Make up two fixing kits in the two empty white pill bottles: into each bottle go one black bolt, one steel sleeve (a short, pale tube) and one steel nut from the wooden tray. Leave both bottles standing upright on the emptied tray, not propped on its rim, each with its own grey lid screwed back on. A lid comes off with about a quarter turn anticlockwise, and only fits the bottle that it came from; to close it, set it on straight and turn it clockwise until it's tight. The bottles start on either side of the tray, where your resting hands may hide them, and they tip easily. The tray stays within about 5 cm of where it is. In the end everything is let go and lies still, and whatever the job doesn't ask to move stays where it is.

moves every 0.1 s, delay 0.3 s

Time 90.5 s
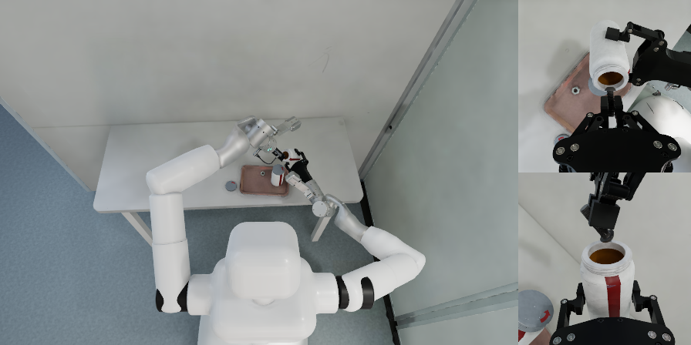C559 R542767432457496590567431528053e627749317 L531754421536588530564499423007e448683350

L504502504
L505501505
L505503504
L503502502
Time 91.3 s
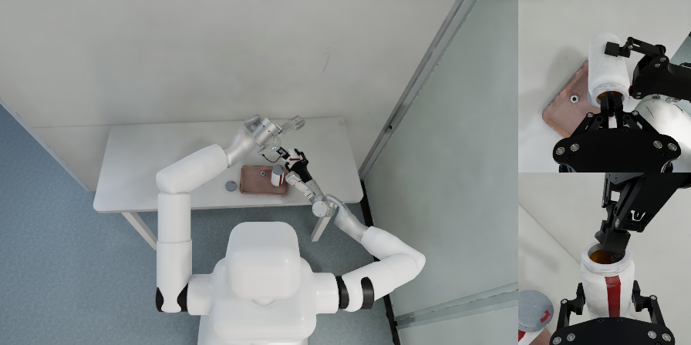C559 R542767432457496590567431528053e627749317 L535756424536588529564499423007e454685351

L499500499500500500514
L499499500500500500511
hold
L491494496501500500513
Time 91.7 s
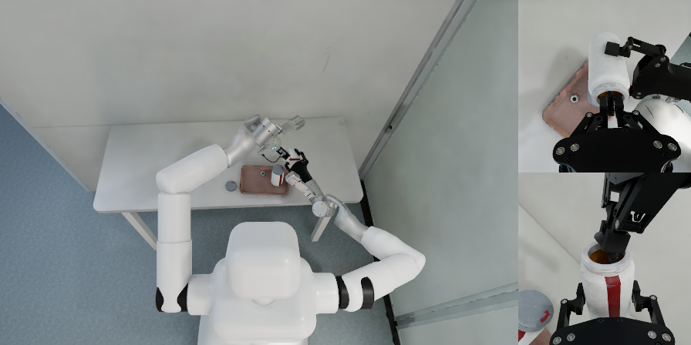C559 R542767432457496590567431528053e627749317 L535756424536588529564499423013e453685351

L482488492501501499513
L477499500502503497508
L476514511503504495500
L477523511502503495500
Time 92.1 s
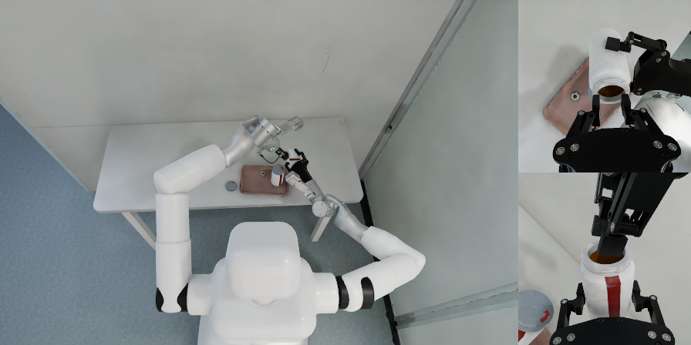C559 R542767432457496590567431528053e627749317 L531755422536588529564499423031e449685351

L478526510502503495500
L479527511503504495500
L479527510502504496500
L483530508501504496500
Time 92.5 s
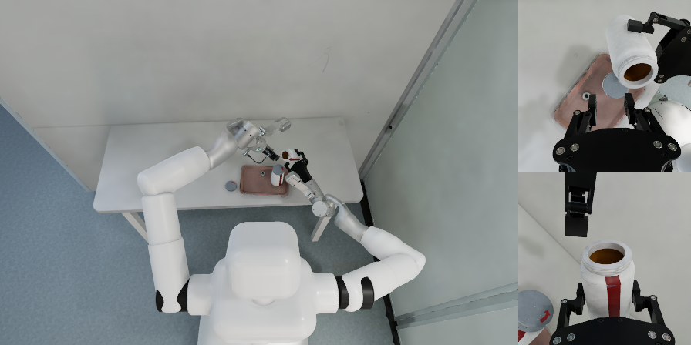C559 R542767432457496590567431528053e627749317 L524760427544584532559499420032e440687351

L486533508502503495500
L487533508502503496500
L491534505501503497500
L496536505501502497500e495528506
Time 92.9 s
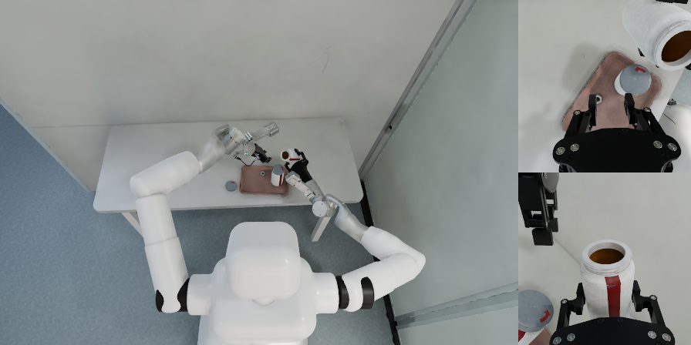C559 R542767432457496590567431528053e627749317 L517771431551580532554499416032e434694352

L497536504501502497500e495529505
L501534502501502496500
L502532502501502497500
L502531501501501498500
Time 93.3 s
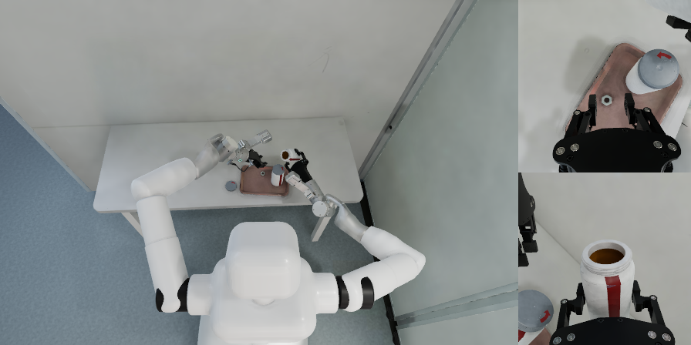C559 R542767432457496590567431528053e627749317 L514785434556576532550500413032e431703354

L501522500500501498500
L501517500
L501515502501501499500
L502515500
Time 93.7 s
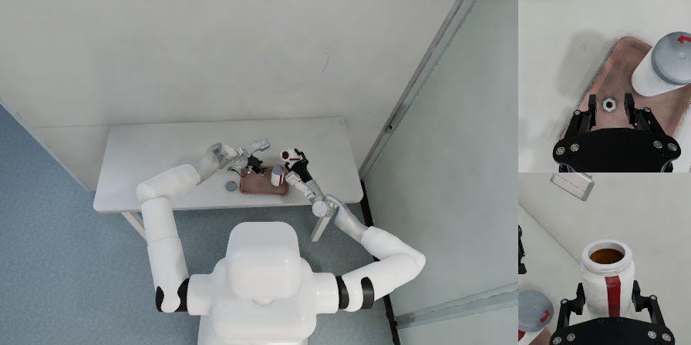C559 R542767432457496590567431528053e627749317 L515797435560573532548499412032e432712356

L501513499
L501509500501501499500
L501508500e499510500
L500508500
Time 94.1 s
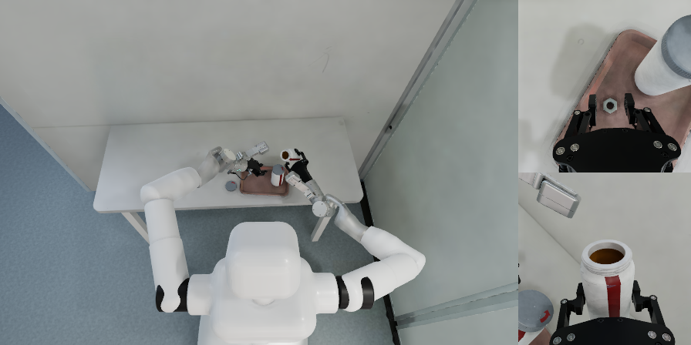C559 R542767432457496590567431528053e627749317 L515803435561572532547499412032e433716356

L501506501
L501506501500500499500
L502504500
hold
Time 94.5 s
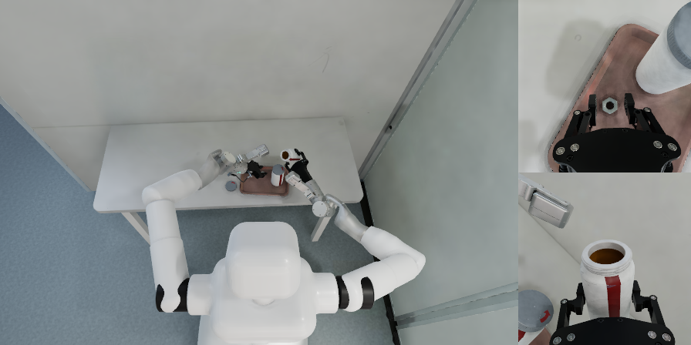C559 R542767432457496590567431528053e627749317 L515806435562572532546500411032e434719357

hold
L501499500
L501499500
L501499500
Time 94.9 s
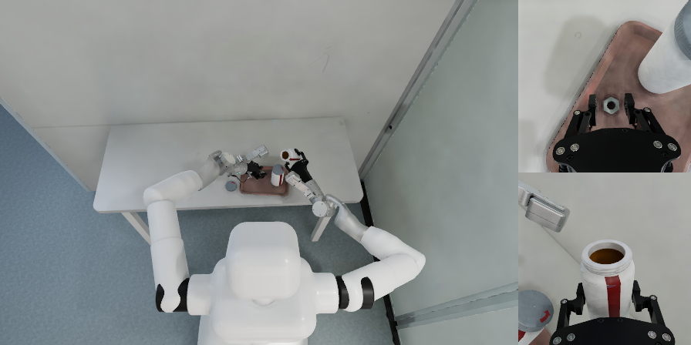C559 R542767432457496590567431528053e627749317 L515808435562572532546500411032e434721357

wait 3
L501503500
L501508500
L501511500500501500500
L500512500
L499508500
L499504499
L499501500500500500467
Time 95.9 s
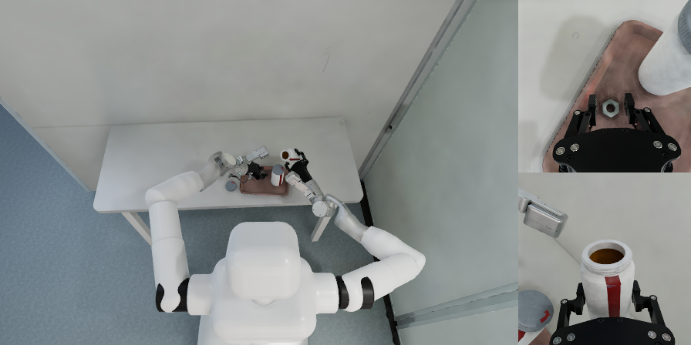C559 R542767432457496590567431528053e627749317 L516810436563571531545500411032e435722357

L499501500500500500467
L499502500500500500480
L498502500500500500482
L498502500500500500482
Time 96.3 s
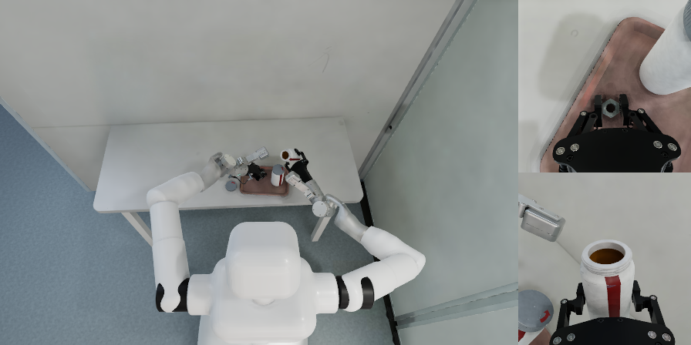C559 R542767432457496590567431528053e627749317 L516811436563571531545500411019e436723357

L498502500500500500482
L498487500
L498472500
L497452501499496502490
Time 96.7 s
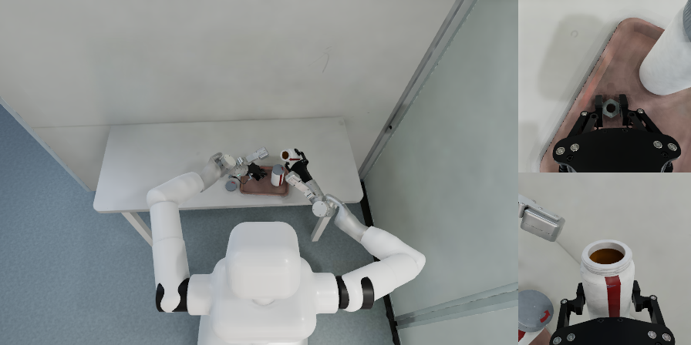C559 R542767432457496590567431528053e627749317 L516811436564570531545500410019e435723357

L496442500498493504490
L497436499498493504490
L496436498498493504490e486471491
L496437498498493504490e489475491
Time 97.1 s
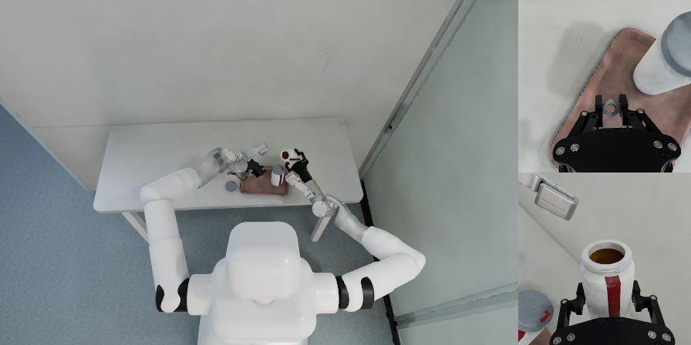C559 R542767432457496590567431528053e627749317 L515800435560573532548498412019e432715356

L498437498498493504490
L503439494498492505490
L509439491498492505490
L521457485500497503490
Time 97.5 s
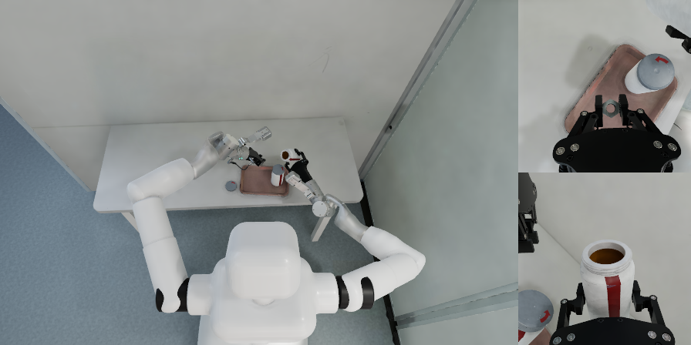C559 R542767432457496590567431528053e627749317 L513776433551579534558498418019e428703353

L527473484
L528484480
L517489488
L517495491
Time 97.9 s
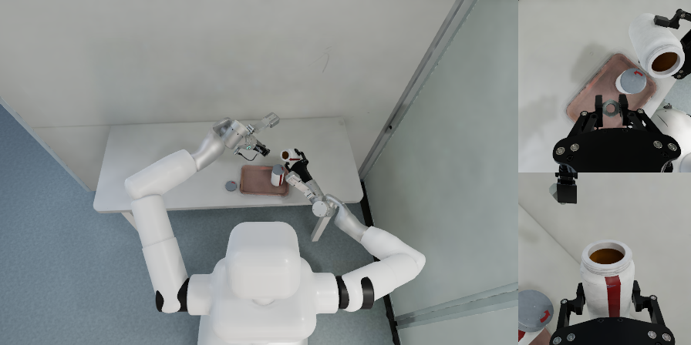C559 R542767432457496590567431528053e627749317 L517756429544582537565500424019e431693351

L519499492
L522498490
L517498493
L509498497
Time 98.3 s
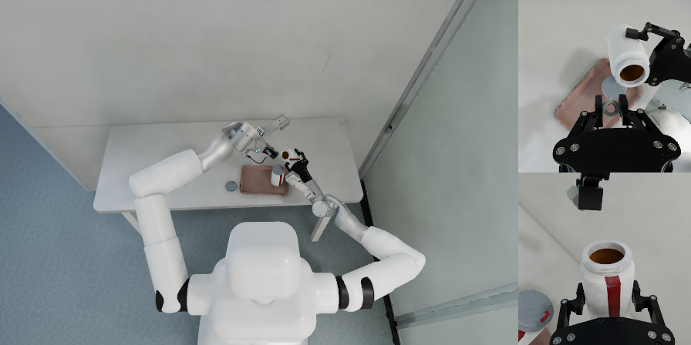C559 R542767432457496590567431528053e627749317 L525753424544582537564500424019e434691351

L507500502
L507501505e511495500
L507503505e511495500
L504503505
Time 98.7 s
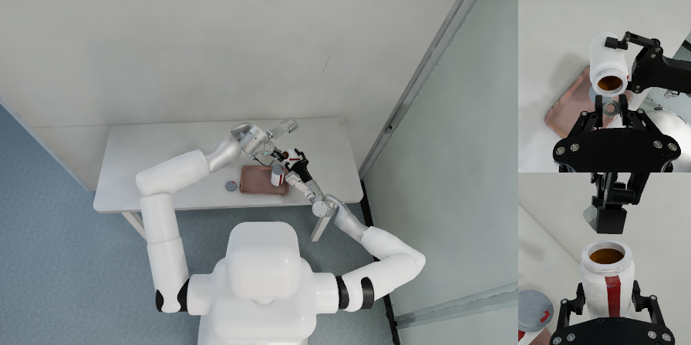C559 R542767432457496590567431528053e627749317 L531753422544582536564500423019e439690352

L504502505
L505503505
L504504505
L502504503
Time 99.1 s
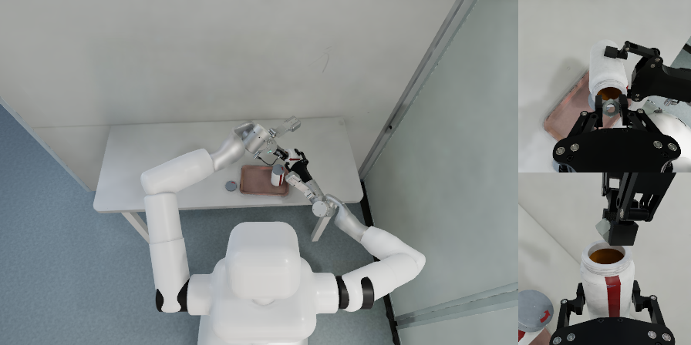C559 R542767432457496590567431528053e627749317 L534753424544582536564500423019e442689352

L500502501
hold
hold
hold
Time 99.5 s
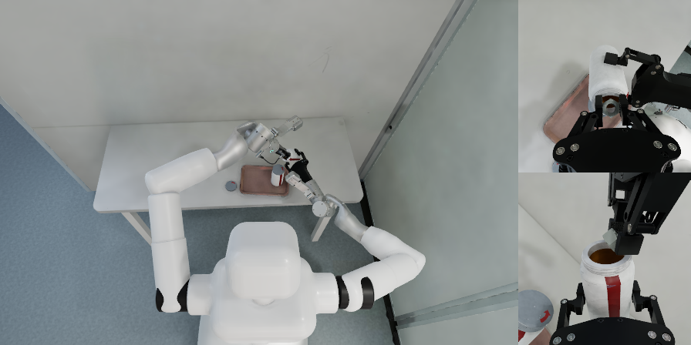C559 R542767432457496590567431528053e627749317 L536754425544582536564500423019e444690353

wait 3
L499500500499500500514
L500500500499500500514
L500500500500499500511
hold
L489495493500502500536
L477489487500503501536
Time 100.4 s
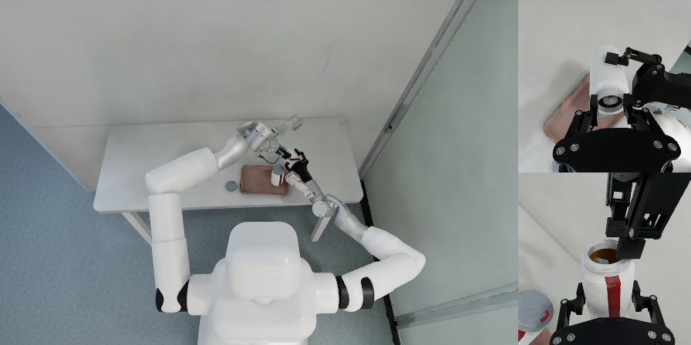C559 R542767432457496590567431528053e627749317 L536754425544582536564500423030e444690353

L469499492500504503524
L469512496499506504506
L467521497498506505500
L478515498499504503500
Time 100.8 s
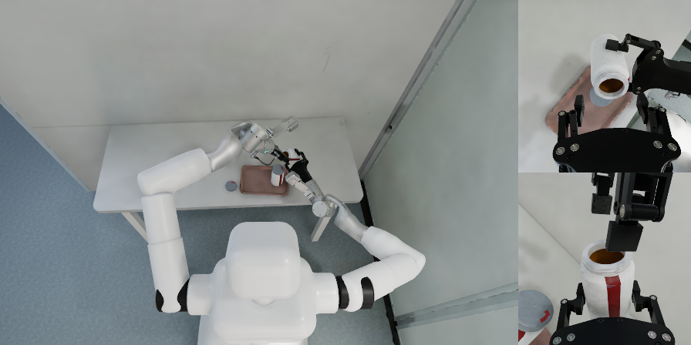C559 R542767432457496590567431528053e627749317 L530753422544583535562500421064e439688351

L479515498499504503500e492497496
L474519497499506504500e491497495
L467521498499507505500
L478513498499504503500
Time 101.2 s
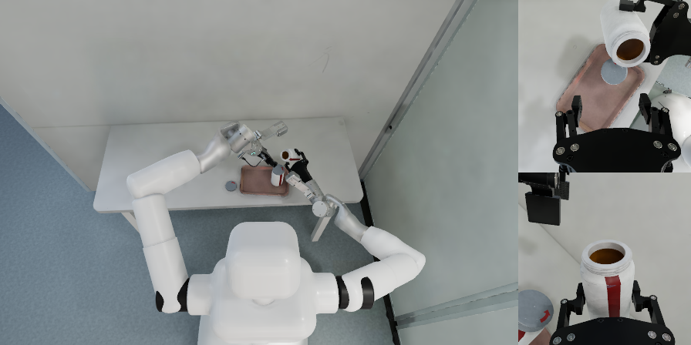C559 R542767432457496590567431528053e627749317 L520759421542586530555502417067e433689350

L479513499499504503500
L475517498499507504500
L468522498499506505500
L478515499499504503500
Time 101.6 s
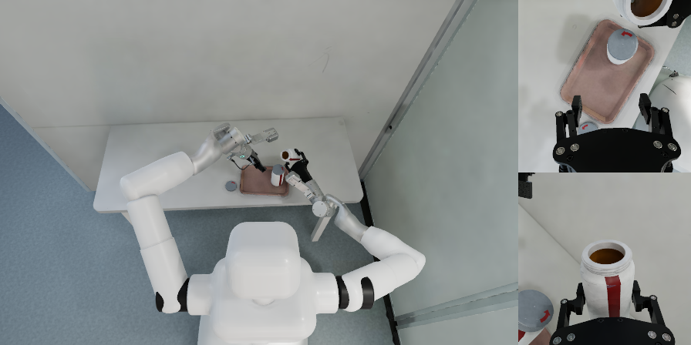C559 R542767432457496590567431528053e627749317 L510766420539588526548504412067e429689348

L480516498498505504500
L477521498499507505500
L472526498499507506500
L481518498498504504500
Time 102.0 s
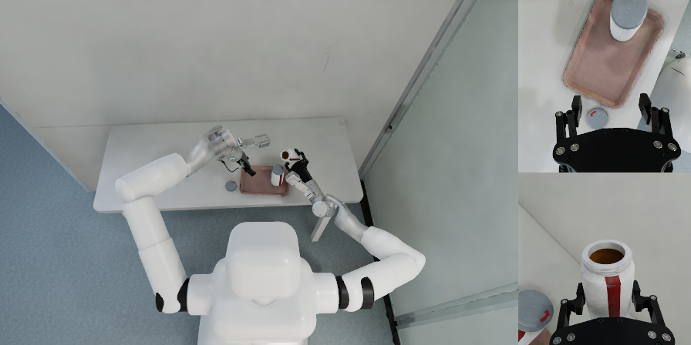C559 R542767432457496590567431528053e627749317 L500773420536591521540505408067e426689348

L483520499496500506500e500513506
L481526500495499510500e507516510
L482531498493499510500
L485532498493499511500
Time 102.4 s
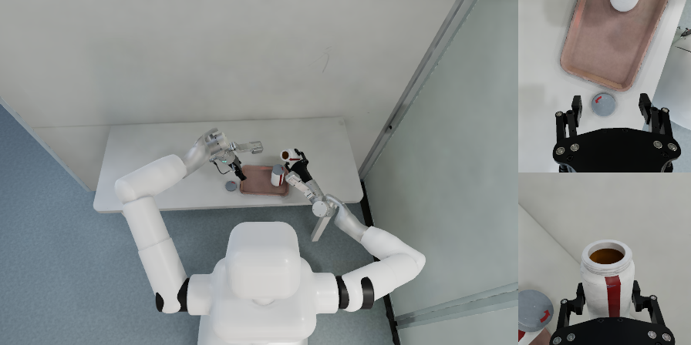C559 R542767432457496590567431528053e627749317 L490781419530594516532506406067e426691348

L485533499493499512500
L489529499494499511500
L493519500496499507500e509518508
L496515499498500504500e503519506
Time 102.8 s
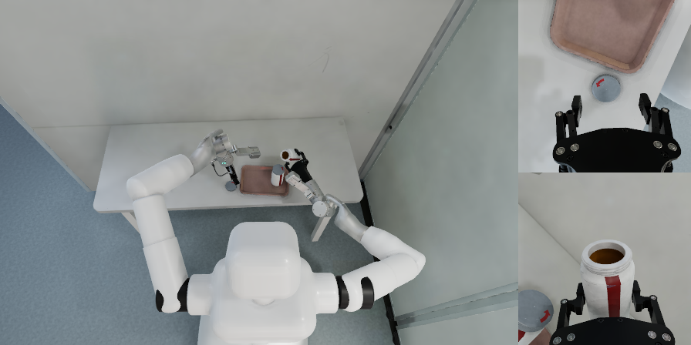C559 R542767432457496590567431528053e627749317 L483793419516598508533502406067e432696352

L500515499498499502500
L498514499498500503500
L498512499498500503500
L497510500
